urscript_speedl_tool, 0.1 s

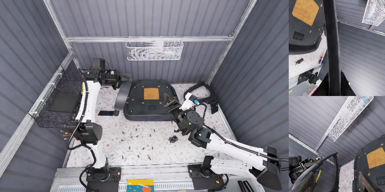R 128 516 418, -31 -9 95, 54 80 26, 73. L -96 511 541, 83 43 35, 29 -88 38, 16. Camera 881, -1 77 64, 100 1 0

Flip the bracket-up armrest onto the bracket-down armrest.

speedl(in_tool([-0.033, -0.100, -0.047, 0.26, -0.11, 0.13]), a=5) # right
rq_move(50) # right
speedl(in_tool([-0.088, 0.007, 0.109, 0.07, -0.30, -0.29]), a=5) # left
rq_move(255) # left
